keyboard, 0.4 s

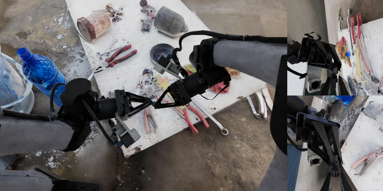R 21 447 204, -86 40 -32, 19 83 52, 14. L -14 444 210, 96 18 22, -19 98 3, 11. Camera 562, -4 88 46, 100 5 0

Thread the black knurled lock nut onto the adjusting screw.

R> f1 k3 q1 j2 x14 L> f1 w1 i5 e1 l3 x11
